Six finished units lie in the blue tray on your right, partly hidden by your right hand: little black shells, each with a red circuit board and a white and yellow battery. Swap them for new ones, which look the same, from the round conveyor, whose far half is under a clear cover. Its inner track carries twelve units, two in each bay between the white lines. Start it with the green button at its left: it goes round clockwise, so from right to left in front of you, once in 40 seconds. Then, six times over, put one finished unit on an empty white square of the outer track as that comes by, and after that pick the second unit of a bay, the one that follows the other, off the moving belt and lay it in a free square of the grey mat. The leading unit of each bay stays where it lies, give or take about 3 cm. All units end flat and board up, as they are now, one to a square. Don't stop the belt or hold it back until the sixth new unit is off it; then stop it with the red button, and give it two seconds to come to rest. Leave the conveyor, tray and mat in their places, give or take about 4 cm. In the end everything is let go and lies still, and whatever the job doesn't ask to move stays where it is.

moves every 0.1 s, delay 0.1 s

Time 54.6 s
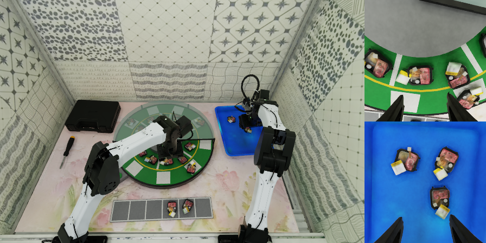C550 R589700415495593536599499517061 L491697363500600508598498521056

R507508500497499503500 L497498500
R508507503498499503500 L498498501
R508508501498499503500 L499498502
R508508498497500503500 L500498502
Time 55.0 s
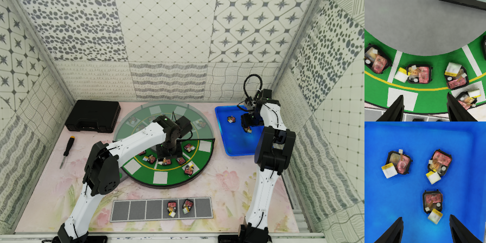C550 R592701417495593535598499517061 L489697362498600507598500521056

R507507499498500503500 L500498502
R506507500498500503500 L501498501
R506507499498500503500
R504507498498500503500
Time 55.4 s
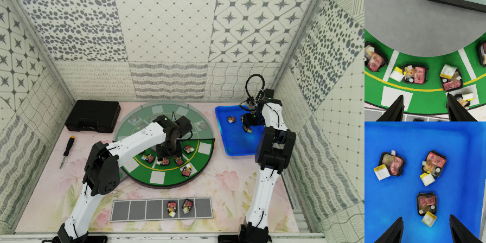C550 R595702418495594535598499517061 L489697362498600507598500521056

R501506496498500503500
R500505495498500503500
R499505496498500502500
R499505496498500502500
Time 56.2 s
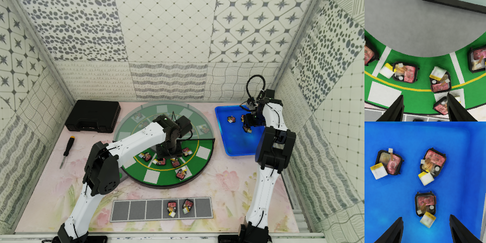C550 R595703417493594533598501517061 L489697363498600507598500521056

hold
hold
hold
hold
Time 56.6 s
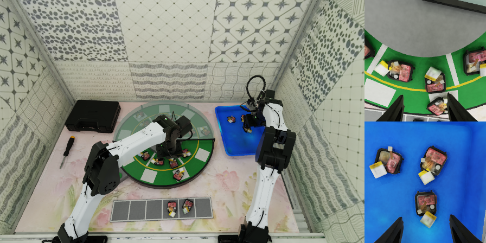C550 R595703417493594533598502517061 L489697363498600507598500521056

hold
R500506500 L499506500
R500514500 L498511500
R500520499 L498516499
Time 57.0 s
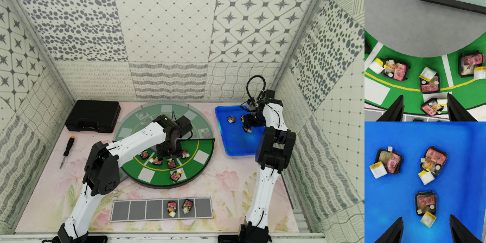C550 R595704417493594533598501517061 L490697363498600508598500521056

R499525498 L497518498
R499522499 L497515499500502499500
R500518501 L496512500500504499500
R500516502 L494510500501506499500
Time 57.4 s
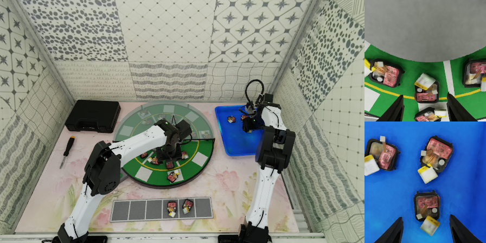C550 R595709416492595532598502517061 L489703362497600506598502520056

R500515502 L494508501501506498500
R499516501 L492507500501507498500
R499518500 L493507501501507498500
R499518500 L492507501501508498500
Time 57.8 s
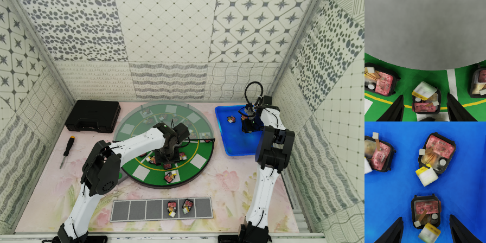C550 R595713417493594533598502517061 L486707361497600506599502515056

R499518500 L493509500501508498500
R499512500 L492512500500509498500
R499508500 L491515500500509499500
R499508500500499500460 L490511499499509499500
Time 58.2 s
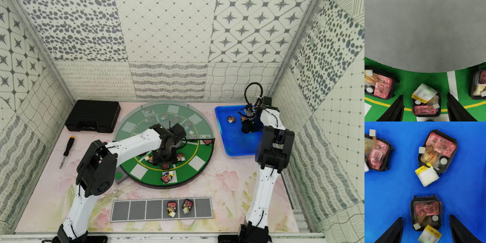C550 R595713416493594533598502517061 L484708362499600508600501509056

R499508500500499500460 L489506498499508500500
R498507499500499501478 L489506498498508501463
R498506498500499501484 L488506498498508501463
R498497498500499501484 L486505498498508501481
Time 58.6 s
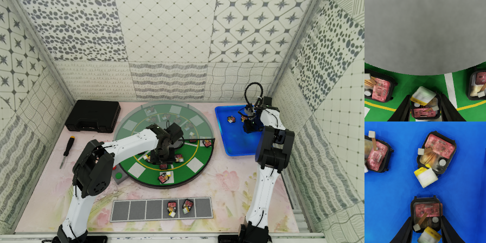C550 R596713417493594533598501517036 L483708362501600509600499501039

R498487498500500500484 L486504497498509501484
R498474498 L486494497498508501484
R498462498 L487485497499508501484
R499451500 L489472496499507500490
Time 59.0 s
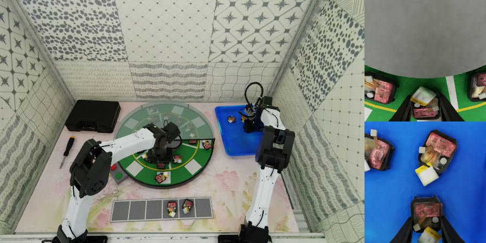C550 R595712416492594532598502518036 L480707363501600508600500493037

R498446500 L491461496499506500490
R498459497 L495462498500504499490
R497473494 L497469498
R497487492 L495480494
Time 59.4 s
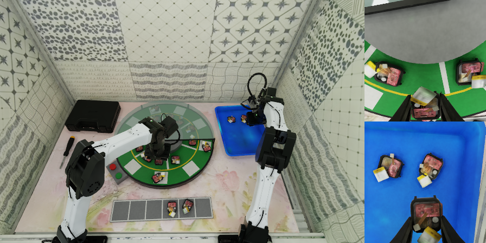C550 R596701419493593535598501518036 L478699363501600509599500489037

R497488494 L495486494
R498487497 L496486495
R499486498 L498484497
R499486499 L499484498
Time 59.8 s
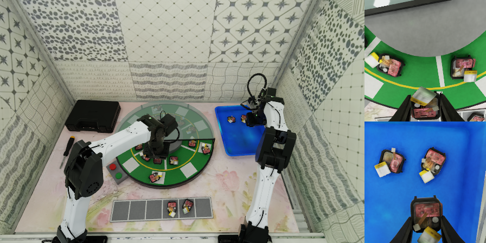C550 R595701417492595532598502518036 L477695362500600508599501488037

R499486500 L499486498
R499487501 L499489498
R500489501 L498492498
R500495501 L499493498
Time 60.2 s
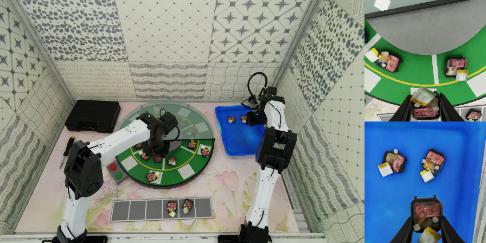C550 R595698417492594533598502518036 L477693362500600508599501488037

L499494498
R500503500 L499494499
R500503500 L500494499
R500503500 L500495499
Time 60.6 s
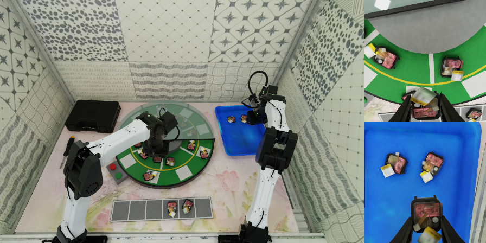C550 R595697417493594534598501518036 L477692362500600508599501488037

R500503500 L500498499
R500503500
R500503500
R500503500
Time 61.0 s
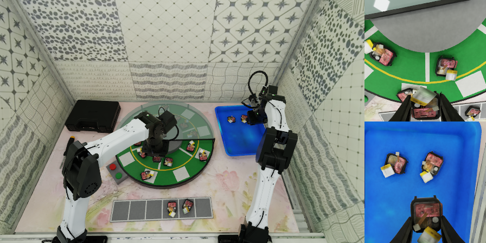C550 R595697417493594534598501518036 L477691362501600508599500487037

R500503500
R500503500
R500503500
R500503500
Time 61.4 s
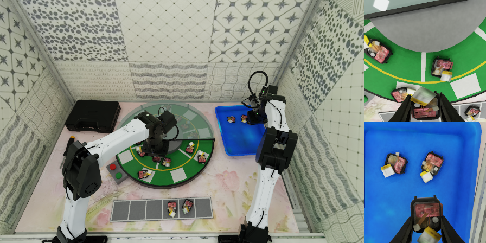C550 R595697417493594534598501518036 L477691362501600507599499487037

R500503500
R500503500
R501503500
R501503500
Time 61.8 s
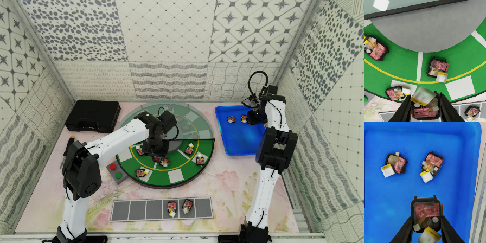C550 R595697417493594534598501518036 L477691362501600507599499487037

R500503500
R500503500
R500502500
R501502500
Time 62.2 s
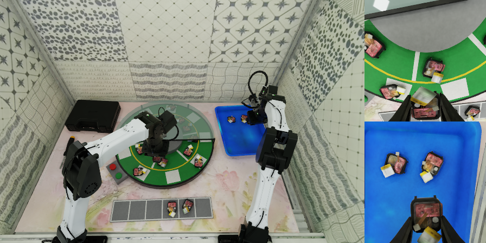C550 R595697417493594534598501518036 L477691362501600507599499487037

R500502500
R500502500
R500502500
R501502500
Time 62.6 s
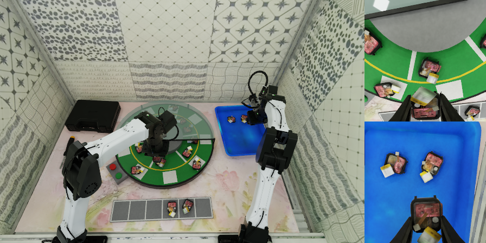C550 R595697417493594534598501518036 L477691362501600507599499487037

R500502500
hold
hold
hold
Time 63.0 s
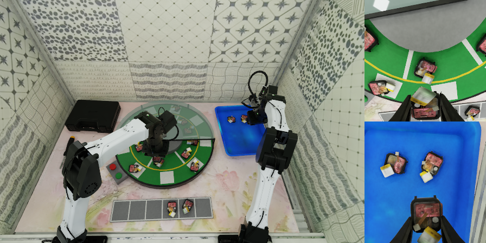C550 R595697417493594534598501518036 L477691362501600507599499487037

hold
hold
hold
hold
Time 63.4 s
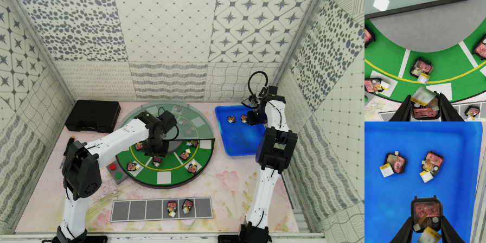C550 R595697417493594533598501517036 L477691362501600507599499487037

hold
hold
hold
hold
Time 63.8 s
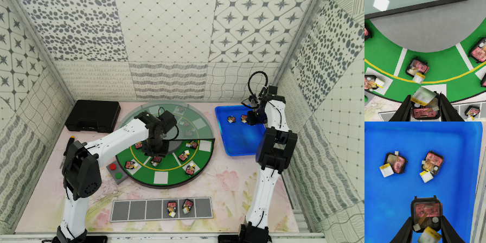C550 R595697417493594533598501517036 L477691362501600507599499487037

hold
hold
hold
hold
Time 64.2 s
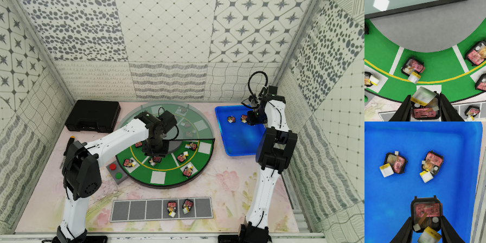C550 R595697417493594533598501517036 L477691362501600507599499487037

hold
hold
hold
L500502494
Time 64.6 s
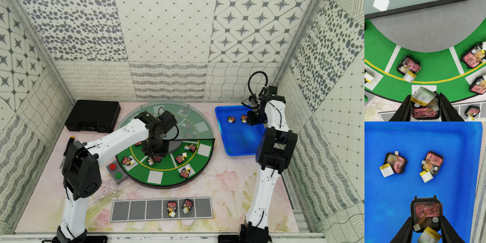C550 R595697417493594533598501517036 L477691362501600507599499487037

L500503487
L499504475500499500490
L500501469
L503500463502497498490
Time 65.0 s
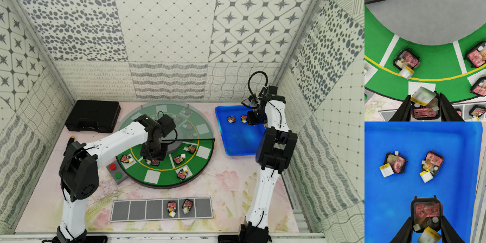C550 R595697417493594533598501517036 L475693357500600505599501488037

L505501463502496498490
L504504464502494498490
L504506465502493499490
L503507464502492499490
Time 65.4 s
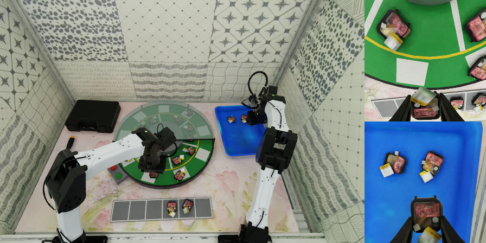C550 R595697417493594533598501517036 L475695344500600505599501489037

L503506464503492499490
R495499497 L501507464503491499490
R489498494 L501507465503491499490
R481497488500499500490 L501511466503492499490
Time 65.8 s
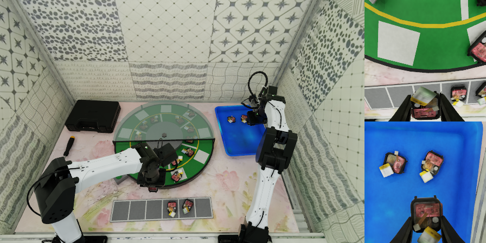C550 R595699416492594532598502517036 L474697331500600505600501494037

R474486487 L501514467502492499490
R470472489505498499490 L501519469502493499490
R471465493508498498490 L501521471502493499490
R473468492508498498490 L502523479503494498490
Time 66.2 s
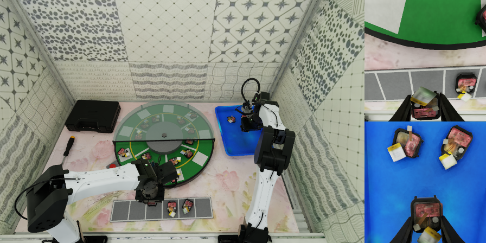C550 R587703410490596527598505519036 L474703319499600505600501498037

R474475490506498498490 L503525487503495498490
R474480488505498499490 L504521496503496498490
R473481488505497499490 L505518500503497498490
R473481487505497499490 L505515501
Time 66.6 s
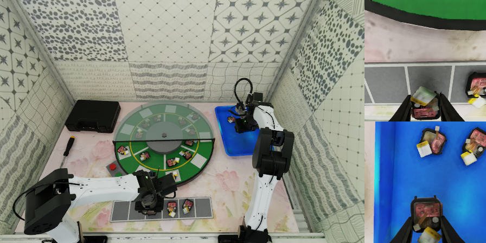C550 R579700406490595528598504521036 L473709314500600506600500501037

R473479489506496499490 L502515500
R472479489506496499490 L500514499
R472480488505496499490 L499513498500500503490
R472481487505496499490 L498512498500500503515
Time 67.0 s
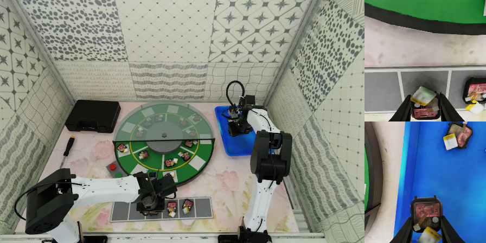C550 R570700401489595528597504526036 L475712315503600508600497502037

R473482487505495499490 L498510498500500503515
R473482486505495499490 L498504498500500504512
R473482487505496500490 L500498499500500504500
R472483486505496500490 L500493500500500504500
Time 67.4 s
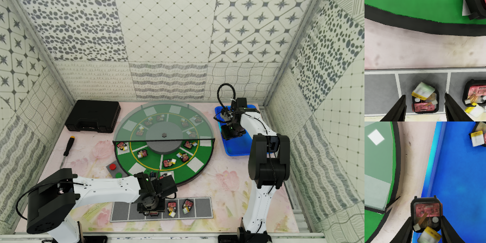C550 R561699396488595527595503531036 L475713315504600508600496502050

R472484486505496500490 L502488500500500504500
R473485486505497500490 L501486501500500504500
R473485486505497500490 L499485501500500504500
R473485487505498500490 L498485503500500504500
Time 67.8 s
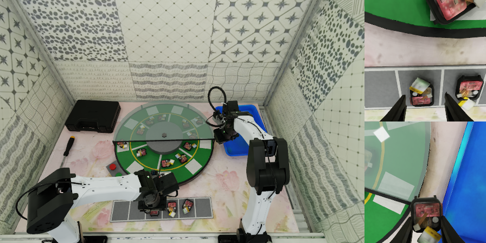C550 R550698391486595527593503537036 L477709316503600508600497502050

R473485487504499500490 L499485505500499504500
R473486486504499500490 L501486509501499503513
R474488486504500500490 L502488511501499503513
R477495486504500500490 L500491513501499504507
